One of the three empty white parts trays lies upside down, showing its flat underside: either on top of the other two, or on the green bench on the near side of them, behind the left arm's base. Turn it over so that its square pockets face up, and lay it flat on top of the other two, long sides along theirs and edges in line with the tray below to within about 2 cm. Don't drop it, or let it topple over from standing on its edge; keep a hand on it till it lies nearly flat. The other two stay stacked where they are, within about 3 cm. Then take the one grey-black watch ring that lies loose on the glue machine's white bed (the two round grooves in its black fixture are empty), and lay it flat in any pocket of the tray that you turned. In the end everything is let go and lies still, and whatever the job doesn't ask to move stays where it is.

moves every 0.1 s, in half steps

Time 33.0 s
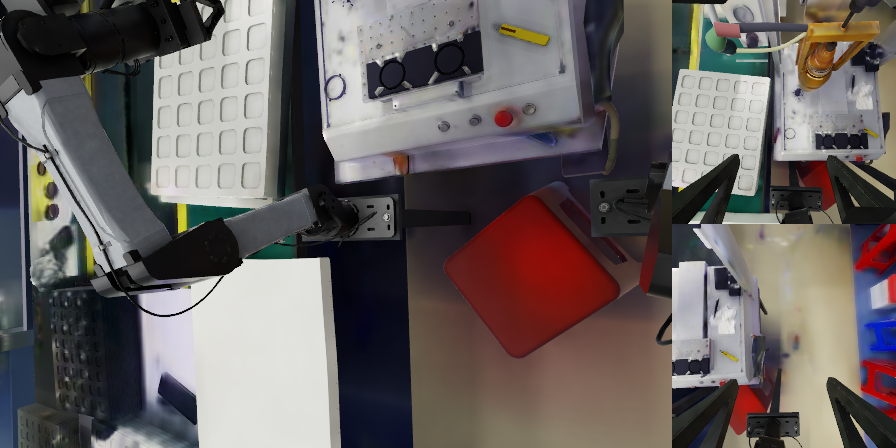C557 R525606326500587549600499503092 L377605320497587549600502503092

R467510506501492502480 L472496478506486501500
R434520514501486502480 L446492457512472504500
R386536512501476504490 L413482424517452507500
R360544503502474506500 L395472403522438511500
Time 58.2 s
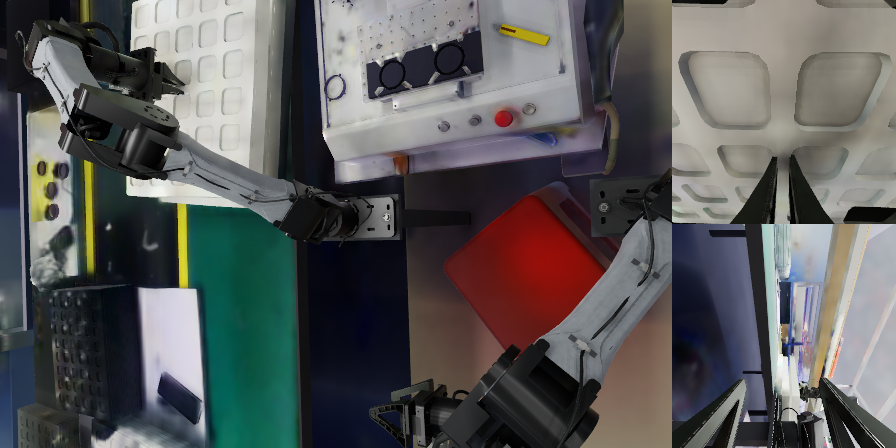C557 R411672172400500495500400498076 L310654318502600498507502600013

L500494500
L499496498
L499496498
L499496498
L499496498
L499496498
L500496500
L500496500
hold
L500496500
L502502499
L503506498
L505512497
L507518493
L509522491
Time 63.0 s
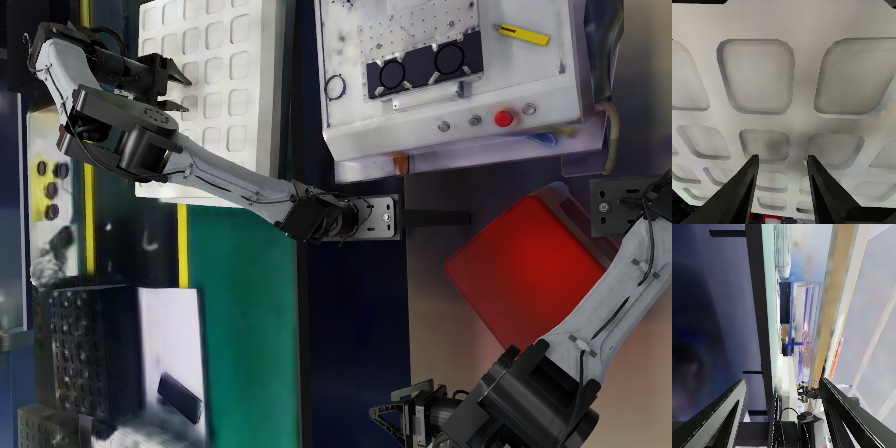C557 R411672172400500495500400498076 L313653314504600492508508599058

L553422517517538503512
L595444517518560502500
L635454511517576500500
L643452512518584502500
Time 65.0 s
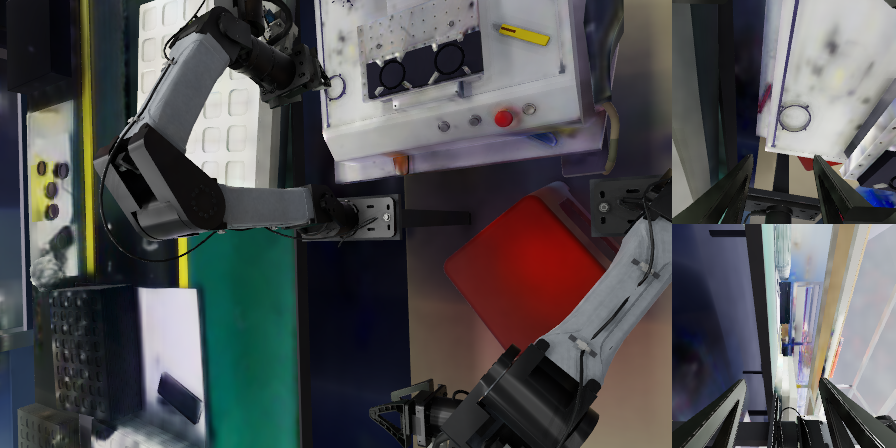C557 R411672172400500495500400498076 L380670310497600495598504522064

L513490515506504491500
L510490515505502494500
L508490514505502494500
L505490514505500497500
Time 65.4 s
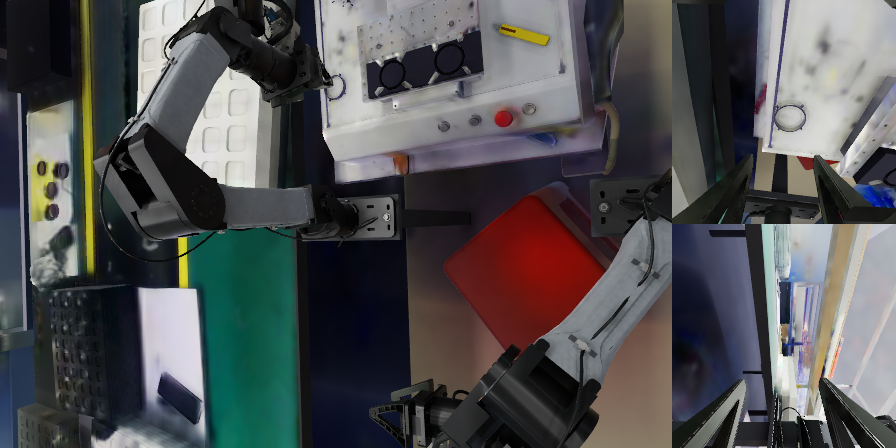C557 R411672172400500495500400498076 L382670311500600496598501520064

L502490513
L500492510
L499494506
hold
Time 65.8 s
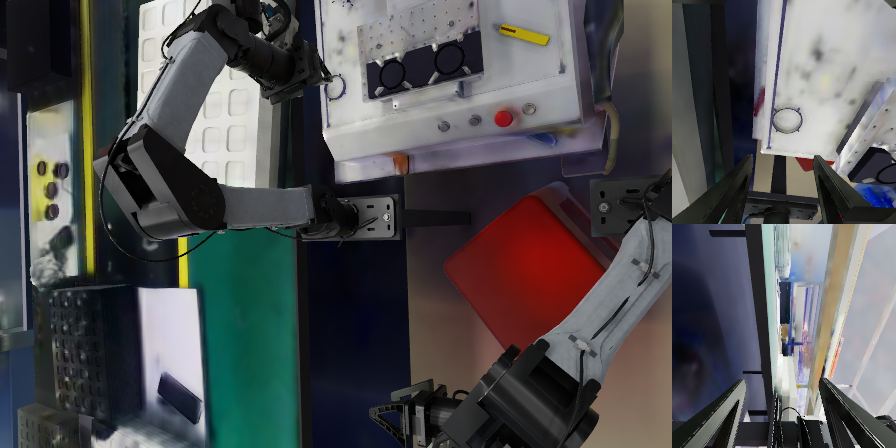C557 R411672172400500495500400498076 L382669312500600498598500520064

hold
hold
hold
L503524505
L504542509498502501500
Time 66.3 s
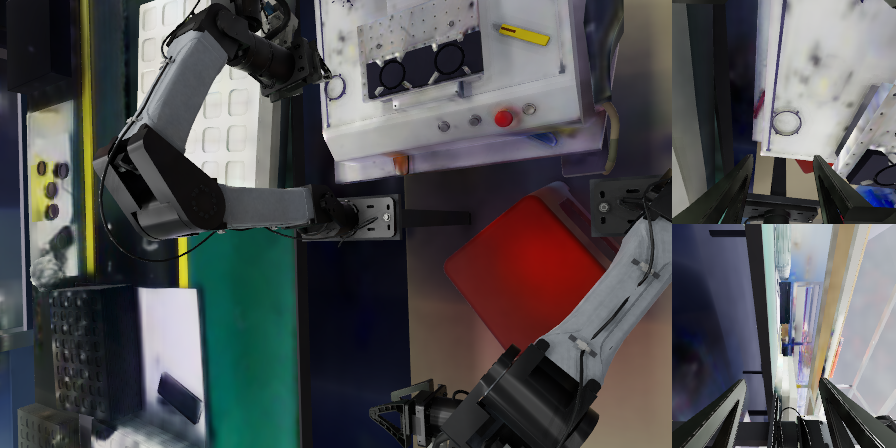C557 R411672172400500495500400498076 L382670315500600501598500520064

L506556505
L506560488490500500500
L505558479488500501500
L504552475488498501500
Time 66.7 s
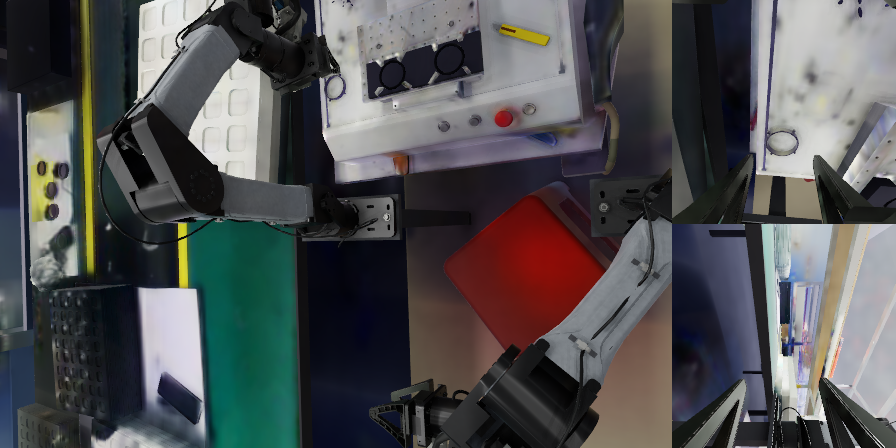C557 R411672172400500495500400498076 L383676318500600502598500518064

L502548474490498500500
L500544473490498500500
L500538473488498501500
L502536472488498501500
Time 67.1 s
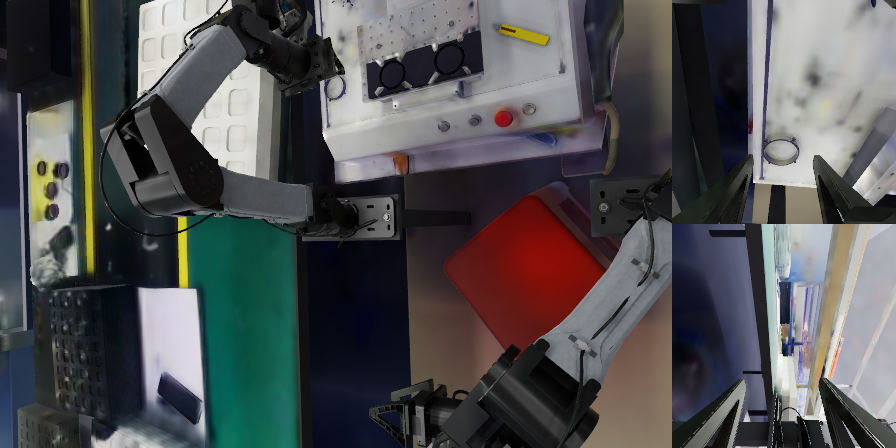C557 R411672172400500495500400498076 L383679318500600502598500518064

L500538473490498500500
L500540473490498500500
L501536470488498501500
L501530470488496501500
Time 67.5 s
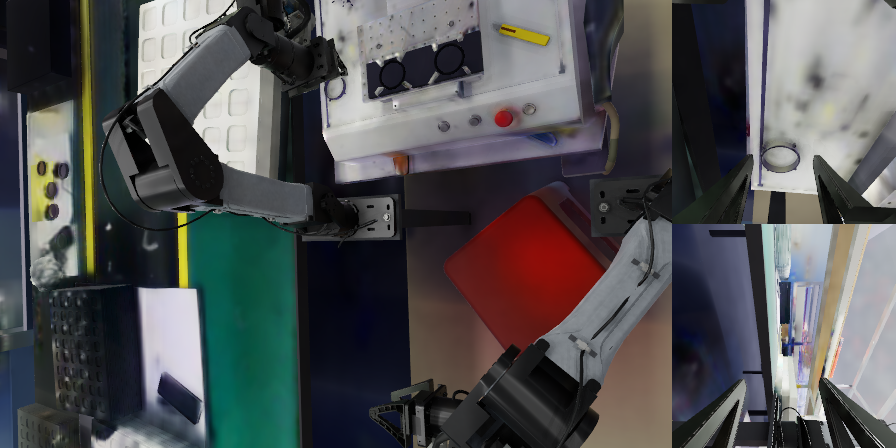C557 R411672172400500495500400498076 L383681318500600502598500518064

L499526471490496500500
L500524473490498500500
L500524473490498500500
L499524471490498500500
L499518478493498500500
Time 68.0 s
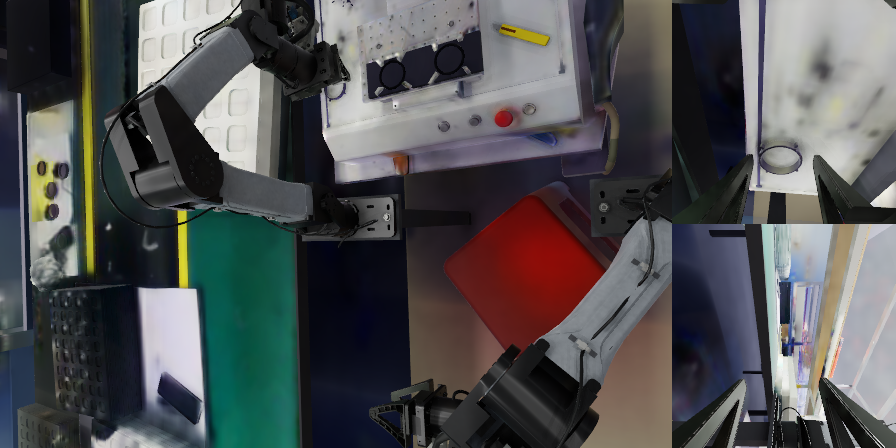C557 R411672172400500495500400498076 L383683316500600499598500518064

L499510488
L499504496
L498502497
hold
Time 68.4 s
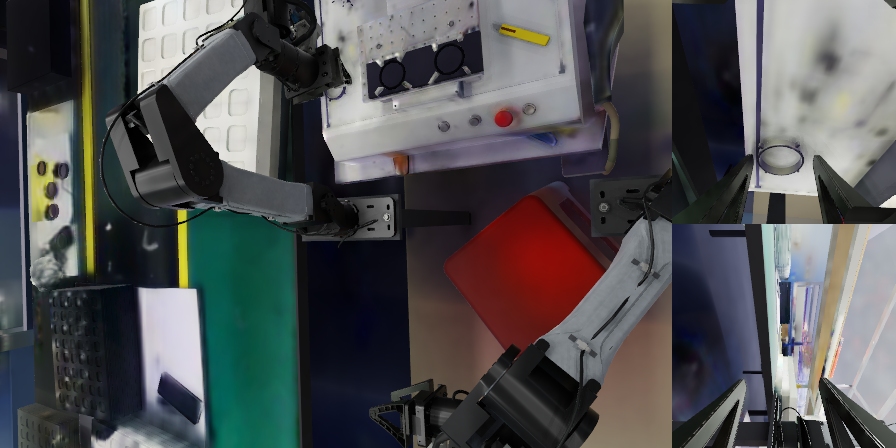C557 R411672172400500495500400498076 L383684315500600498598500518064

hold
hold
L500500500500500500472
L500500500500500500472
L500500500500500500487
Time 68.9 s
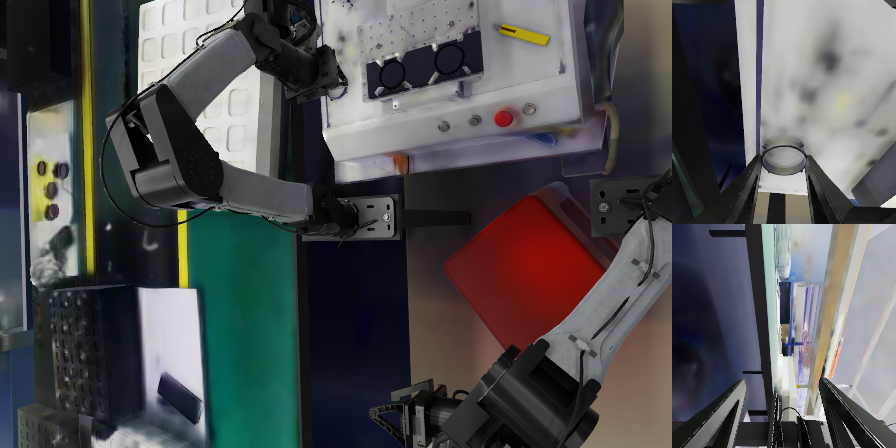C557 R411672172400500495500400498076 L383684315500600498598500518046

L500500500500500500490
L500500500500500500490
L500500500500500500490
L500482497
L499466496
L499424496
L498382501508500501490
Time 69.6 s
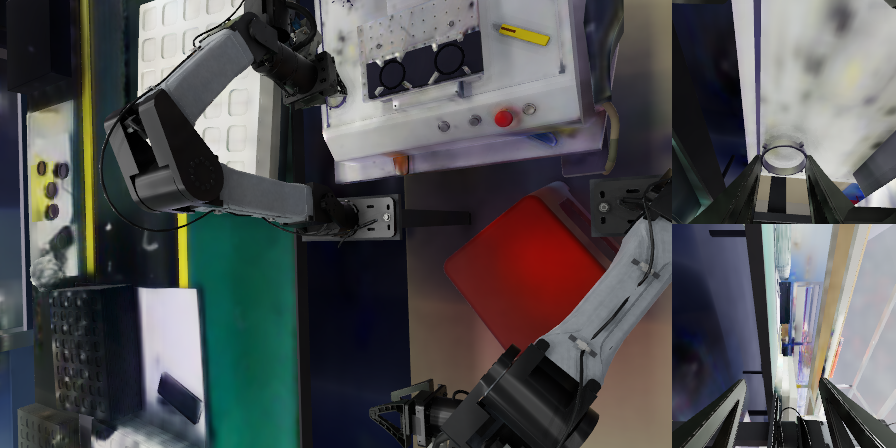C557 R411672172400500495500400498076 L384680309501599490598501518046

L485354520517502503490
L474348526521504502490
L444354517518510502490
L420358512516518501490
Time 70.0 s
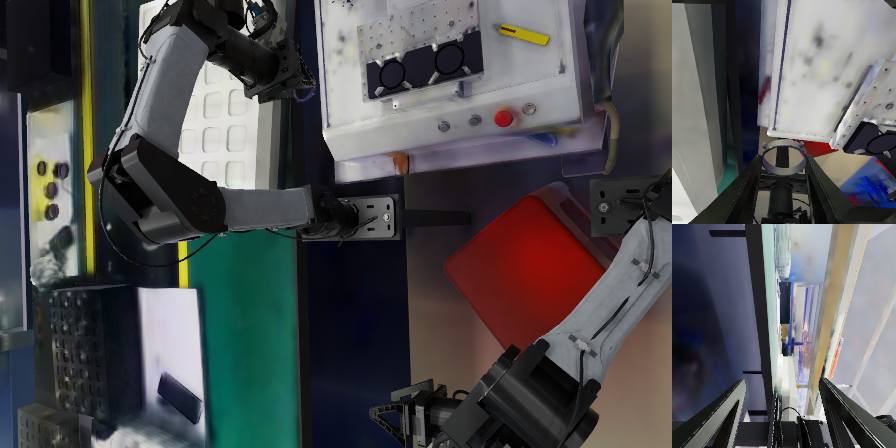C557 R411672172400500495500400498076 L379659309502600492598500519046

L388384510516526501490
L368408510515532504490
L355450502510536503490
L351482500504540502490
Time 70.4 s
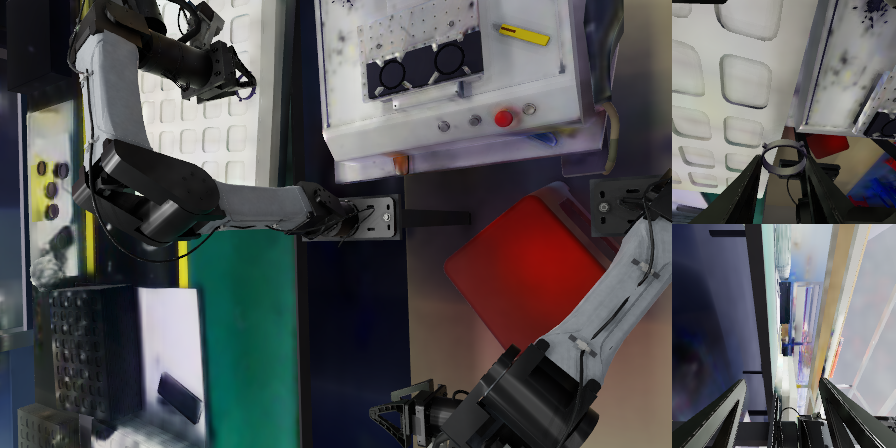C557 R411672172400500495500400498076 L356647309502600498599499514046

L349500494503540500490
L349502494504542502490
L373498496505538504490
L396494502506534505490
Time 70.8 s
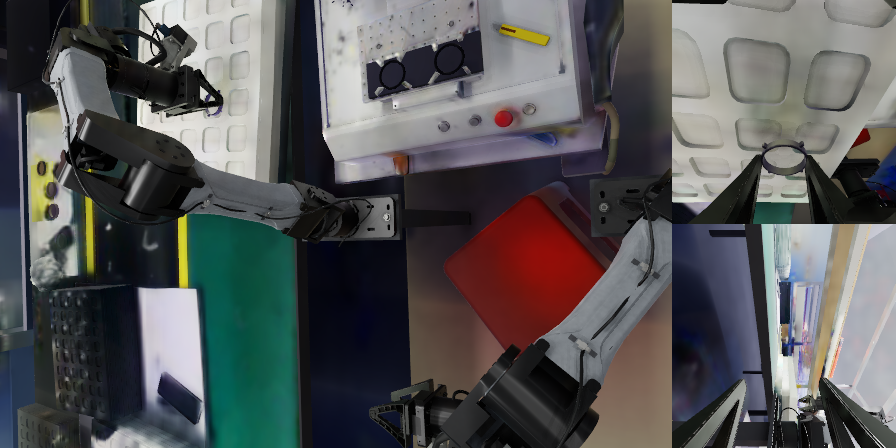C557 R411672172400500495500400498076 L334651306504600496600496502046

L437488508506526505490
L464484508505518507490
L481482508505512507490
L484480509505508507490
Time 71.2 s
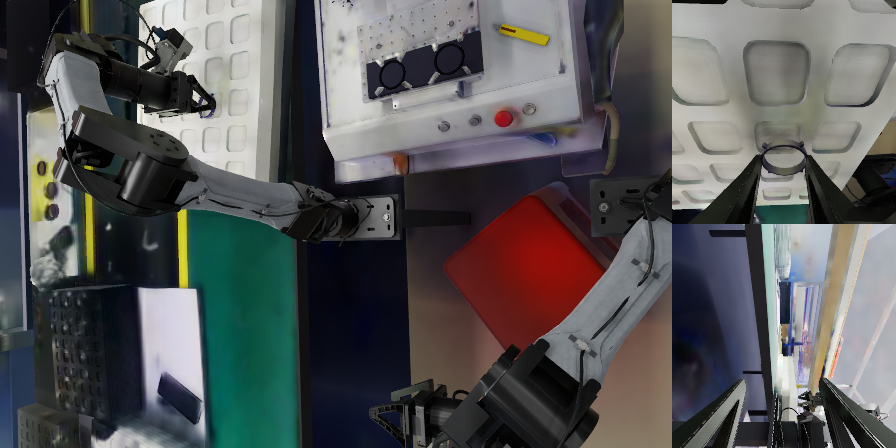C557 R411672172400500495500400498076 L330651306504600496600496495046

L484482509505506507490
L484482509505506507490
L489486505503504505490
L494492502
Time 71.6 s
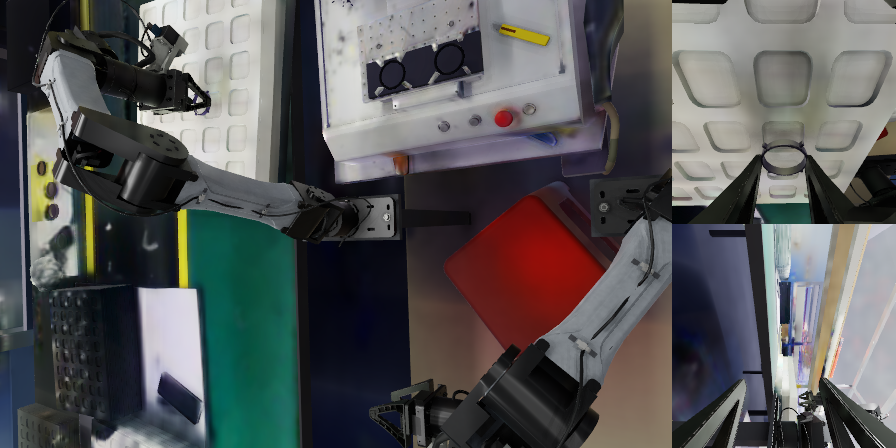C557 R411672172400500495500400498076 L329649308502600498600498492046

L496496501
L497496500
hold
hold
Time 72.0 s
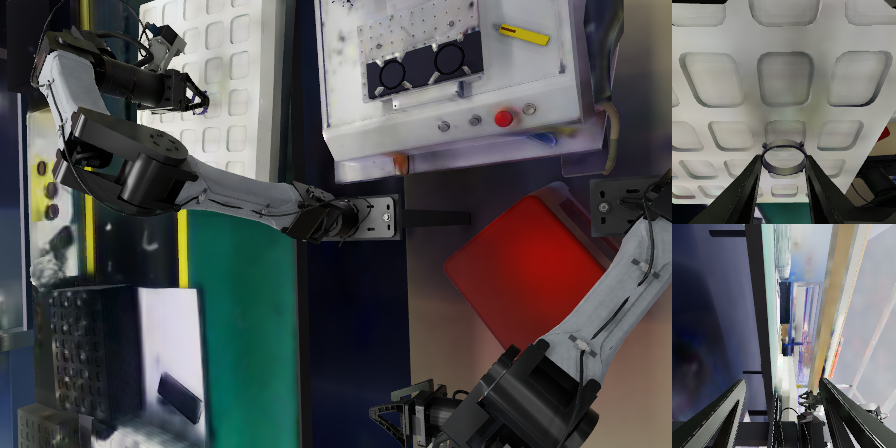C557 R411672172400500495500400498076 L328649308501600498600499492046

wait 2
L502510499
L502518499
L503522498
L510528493
L512532489497498495490
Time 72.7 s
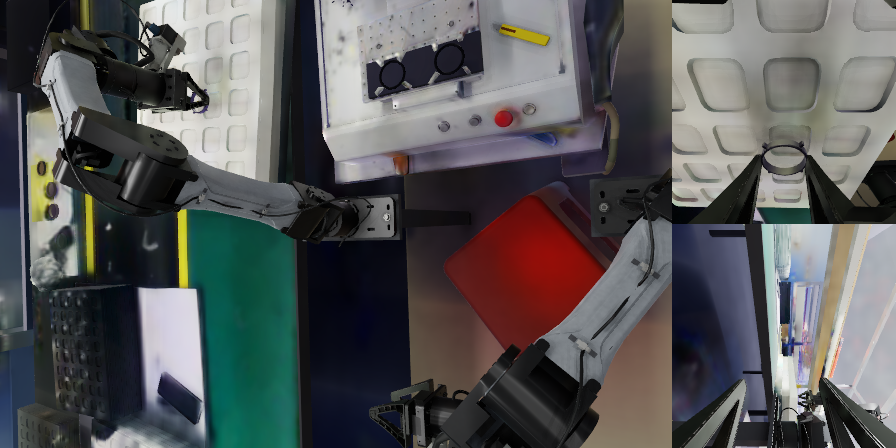C557 R411672172400500495500400498076 L327650309499600500600501492046

L512532489497498495490
L512528489497498495490
L513528491497500495490
L513524491497500495490
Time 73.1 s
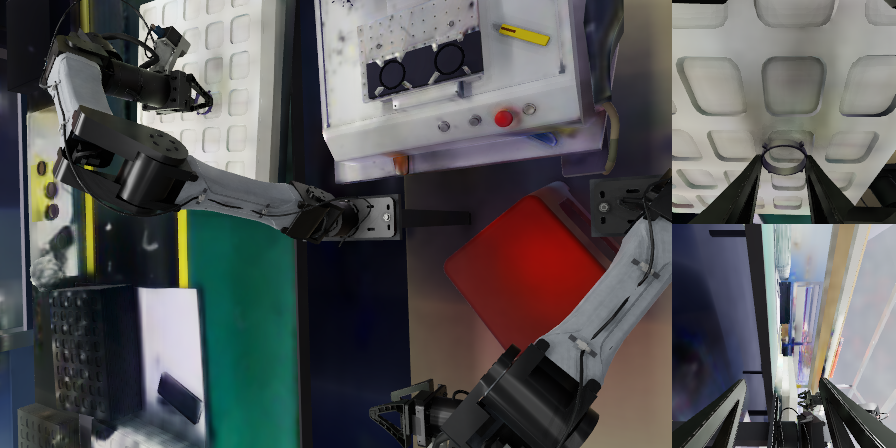C557 R411672172400500495500400498076 L327653309499600500600501492046

L515520490497500495490
L513516491497500495490
L513516491497500495490
L513514491
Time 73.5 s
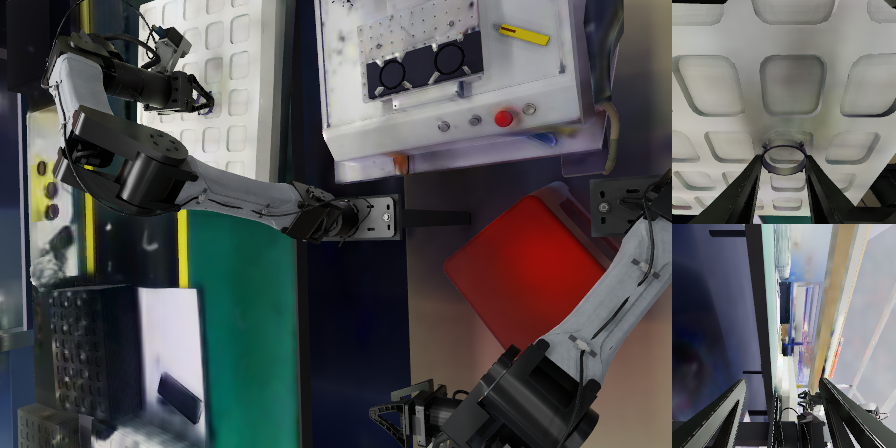C557 R411672172400500495500400498076 L327653308500600500600500492046

L513514491
L510510493
L506506498
hold
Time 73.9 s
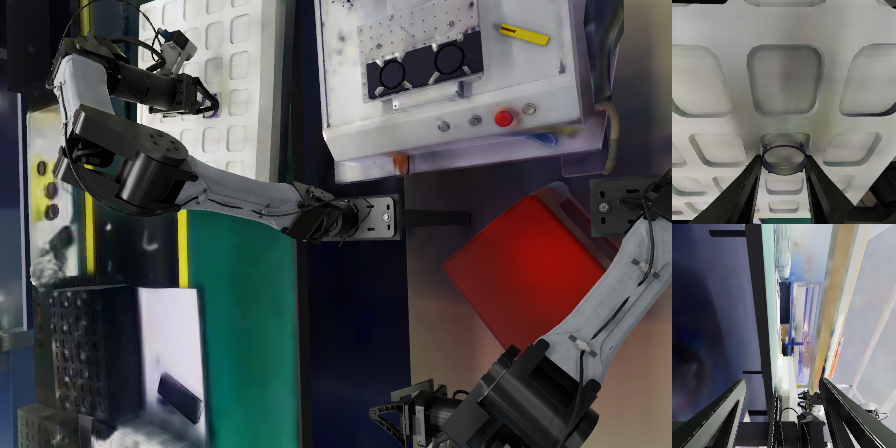C557 R411672172400500495500400498076 L328655307501600498600499492046

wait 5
L503498505
L503498505
L502498503
hold
hold
L501498504
L502498506
L502498506
L502498506
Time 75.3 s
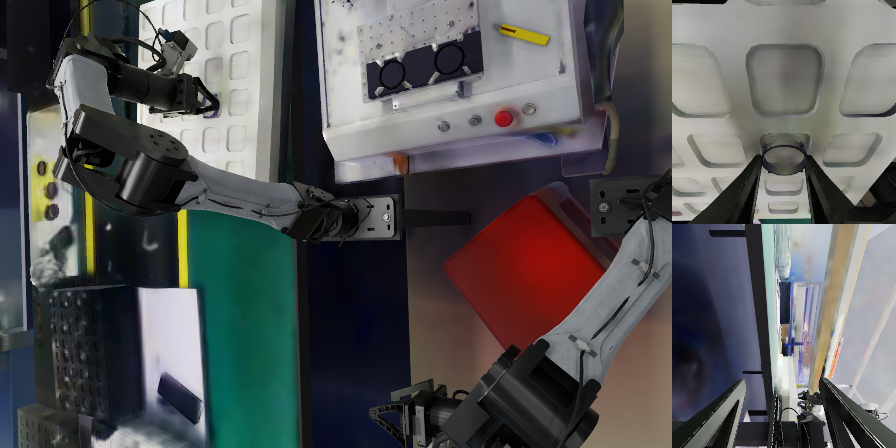C557 R411672172400500495500400498076 L328655307501600498600498493046

L501498504
L501498504
L501498504
L501498504
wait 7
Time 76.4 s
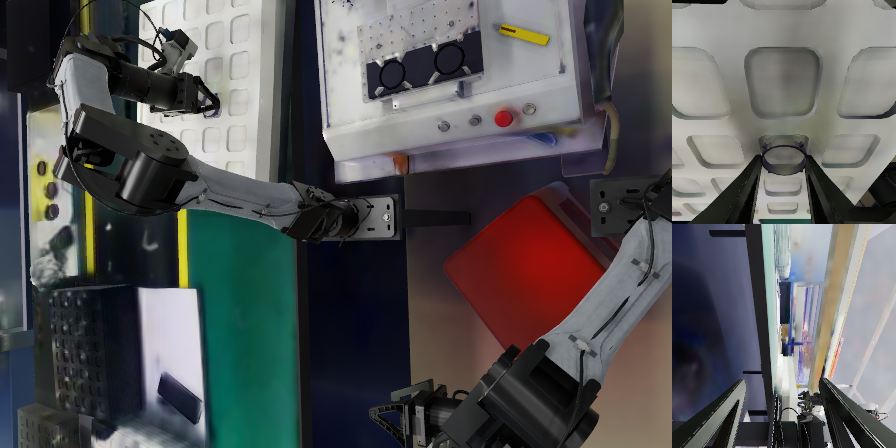C557 R411672172400500495500400498076 L329655308501600498600498493046

L497498502500500500514
L497498502500500500510
L498500501500500500505
hold
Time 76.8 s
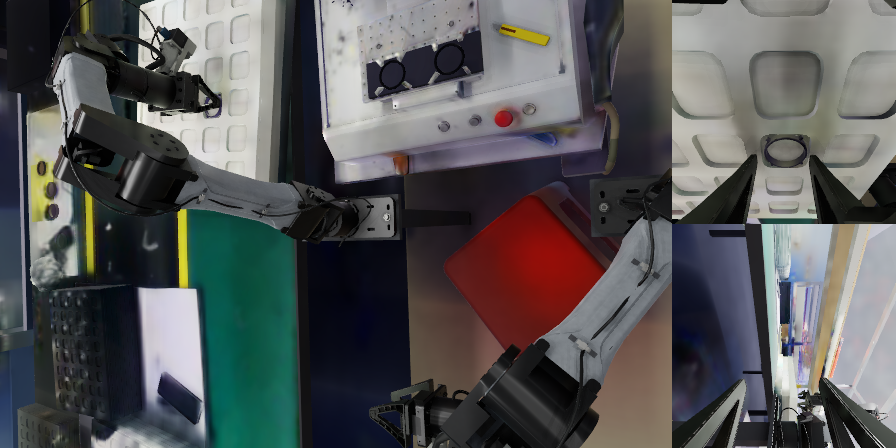C557 R411672172400500495500400498076 L328655308501600499600499493056

L502504499
L502504499
L502486499
L502470499
L498444501
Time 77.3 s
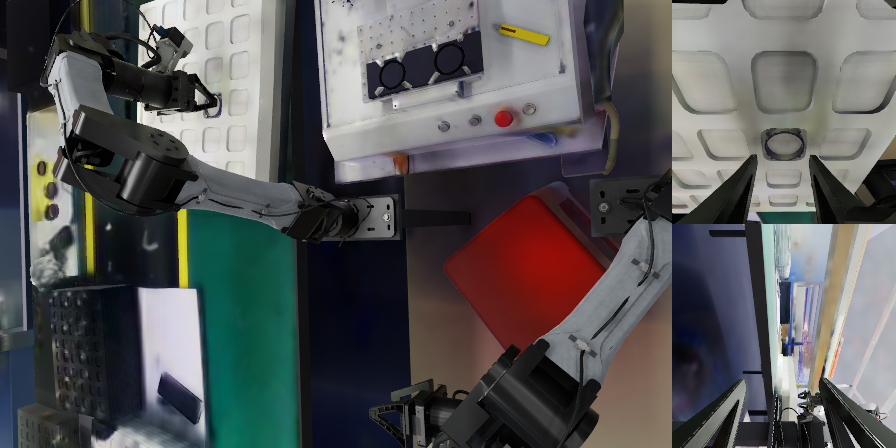C557 R411672172400500495500400498076 L328651308501600498600498493056

L496430501
L494426492
L495430482
L494458485
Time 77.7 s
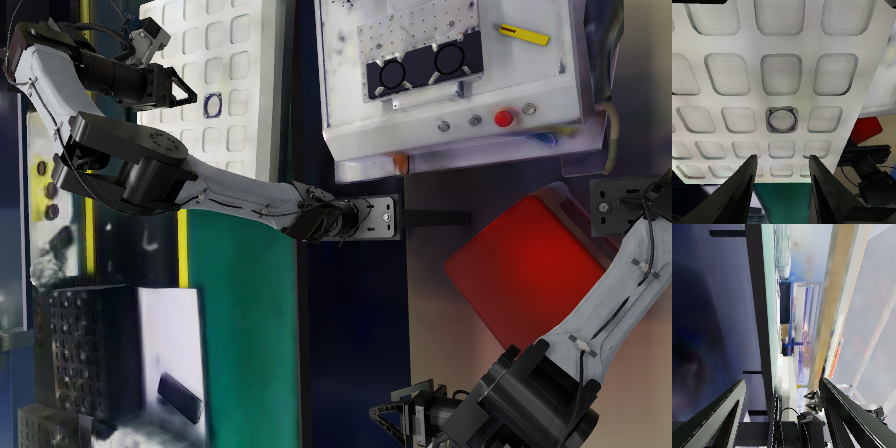C557 R411672172400500495500400498076 L329639307501600498600499493056

L491480491
L494496492
L496498491
L496498491
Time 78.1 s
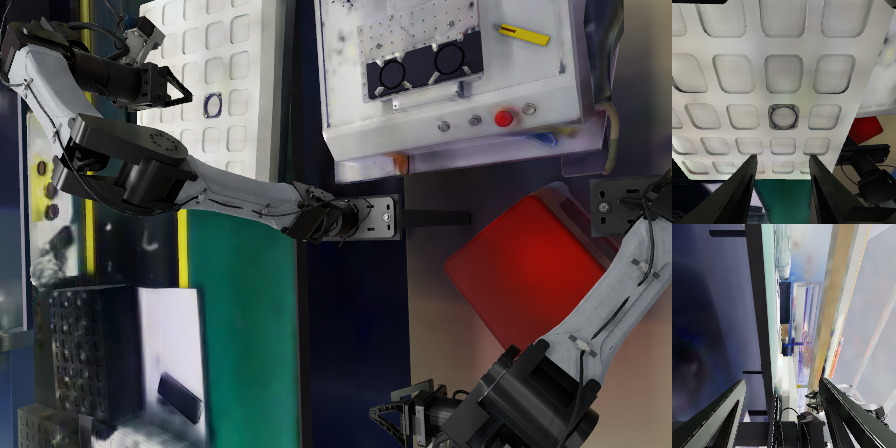C557 R411672172400500495500400498076 L329638307501600499600499493056

L494498492
L495498493
hold
hold
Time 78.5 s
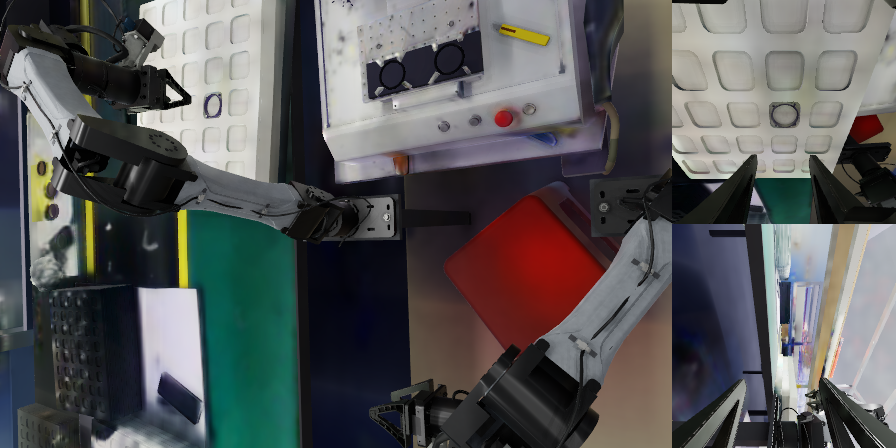C557 R411672172400500495500400498076 L328637306501600499600499492056

hold
hold
hold
hold
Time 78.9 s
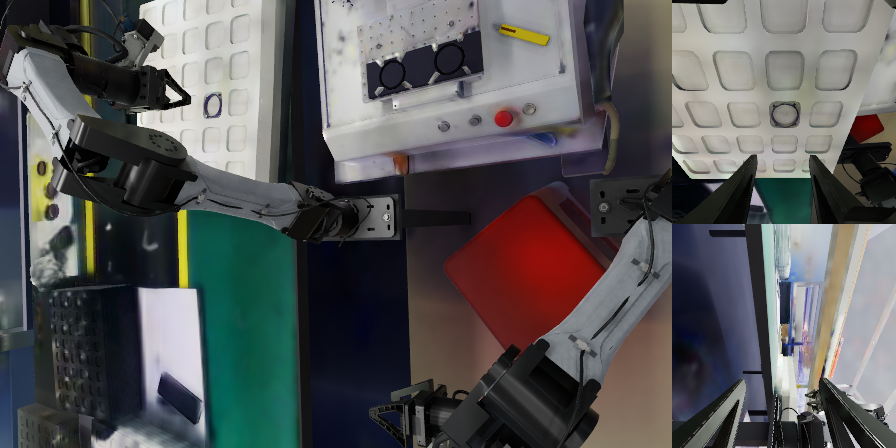C557 R411672172400500495500400498076 L328637306501600499600499492056

hold
hold
hold
hold
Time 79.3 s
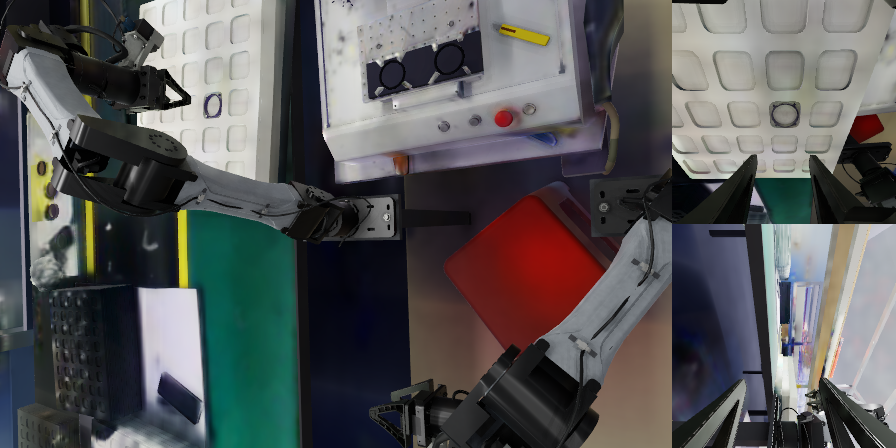C557 R411672172400500495500400498076 L328637306501600499600499492056

hold
hold
hold
hold
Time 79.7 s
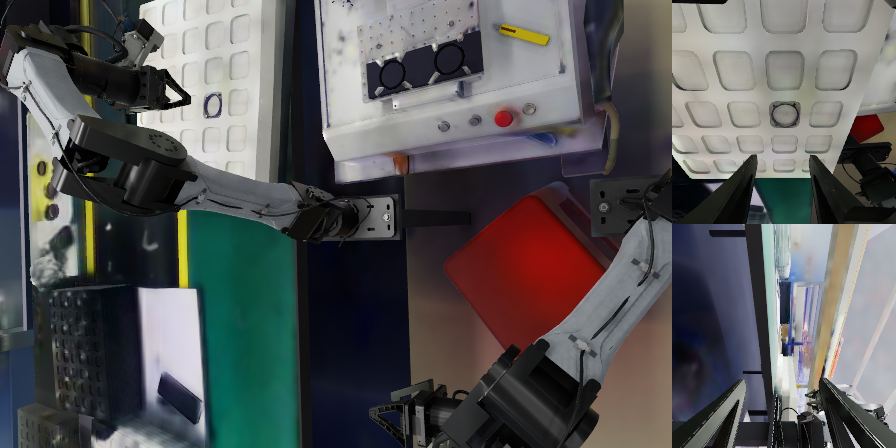C557 R411672172400500495500400498076 L328637306501600499600499492056

done
